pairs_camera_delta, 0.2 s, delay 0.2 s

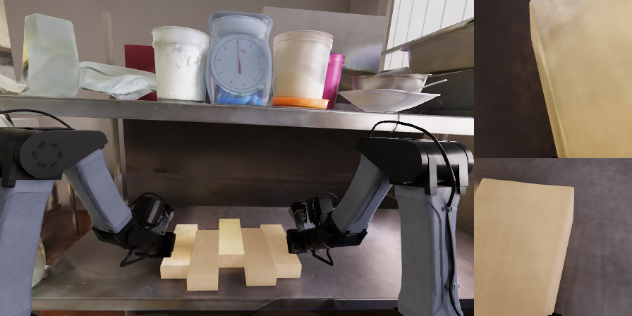R 174 275 730, -30 41 86, 95 6 31, 0. L -216 282 703, 16 49 86, 98 -2 -17, 0. Camera 441, 4 -98 -20

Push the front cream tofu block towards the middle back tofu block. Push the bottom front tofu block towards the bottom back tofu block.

R: position x=+0 y=-5 z=+7 rotation rx=+0.8 ry=+0.1 rz=+0.1 | L: position x=+3 y=-3 z=+3 rotation rx=+0.9 ry=+0.2 rz=-0.3
